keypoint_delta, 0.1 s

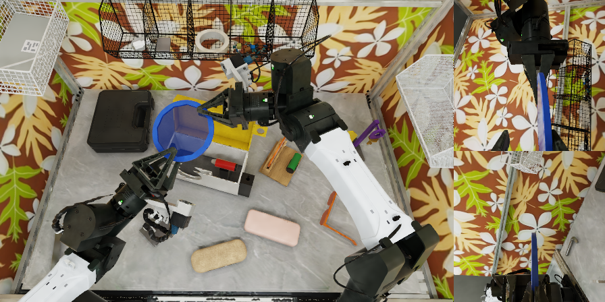R -43 449 322, -98 18 3, 19 95 25, 5. L -96 470 230, 69 -33 64, 18 94 29, 34. Camera 834, 1 89 46, 100 -1 0

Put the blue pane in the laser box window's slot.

R501495498500502498498492497 L495507497501510501501501501
